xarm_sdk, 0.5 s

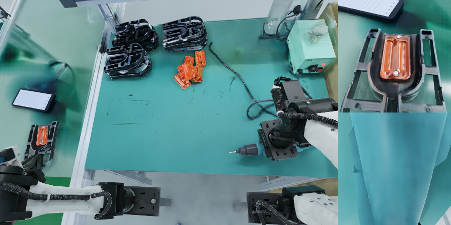R 163 -182 46, -3 14 -99, -98 -21 0, 32. L 110 546 46, 84 21 -50, 23 -97 -3, 18. Camera 0 0 702, 38 15 -91, 5 -99 -14
right.set_servo_cartesian([162.5, -181.7, 45.8, -179.9, 8.5, -77.6])
right.set_gripper_position(285)
left.set_servo_cartesian([110.1, 545.5, 46.5, -176.6, -60.0, 10.1])
left.set_gripper_position(159)

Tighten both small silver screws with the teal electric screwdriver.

right.set_servo_cartesian([160.3, -182.0, 20.6, -180.4, 8.6, -77.7])
right.set_gripper_position(0)
left.set_servo_cartesian([110.8, 538.3, 27.3, -179.9, -60.1, 12.9])
left.set_gripper_position(0)
